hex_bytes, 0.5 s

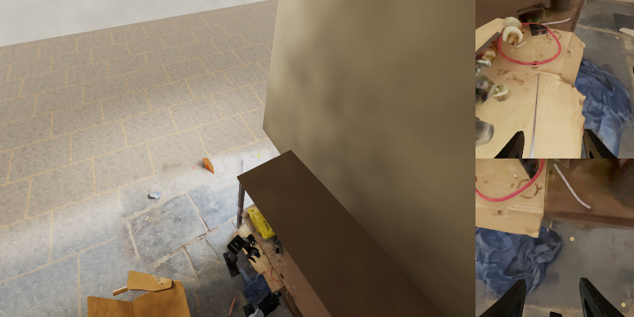R 277 2109 165, 38 87 31, 63 0 -78, 54. L 172 2153 481, 61 53 -59, -66 -7 -75, 59. Camera 2218, 0 80 60, 100 0 0

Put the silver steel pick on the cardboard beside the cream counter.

8008008008008008006AD8047FF8037F48097F858E
